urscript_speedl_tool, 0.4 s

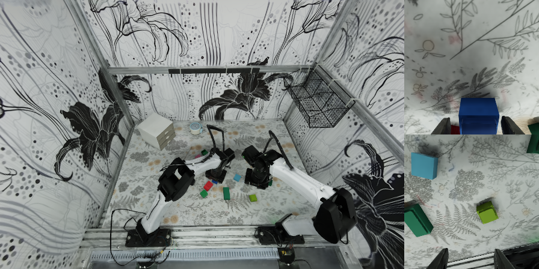R 242 779 319, 0 100 -1, 94 0 -34, 47. L 66 882 393, -1 100 -2, 90 0 -43, 47. Camera 906, -1 77 64, 100 1 0

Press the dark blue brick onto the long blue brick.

speedl(in_tool([0.000, 0.000, 0.000, 0.00, 0.00, 0.00]), a=5) # right
rq_move(122) # right
speedl(in_tool([-0.001, 0.001, 0.000, 0.00, 0.00, 0.00]), a=5) # left
rq_move(124) # left
